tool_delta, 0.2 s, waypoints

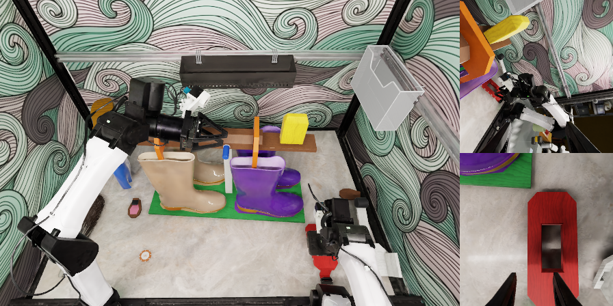R 262 807 300, 1 96 28, 100 0 -1, 39. L -29 447 419, 97 24 -5, 20 -89 -40, 57. Camera 888, -1 77 64, 100 1 0

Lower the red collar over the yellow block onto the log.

R503500524500501500499 L500500500500500500501
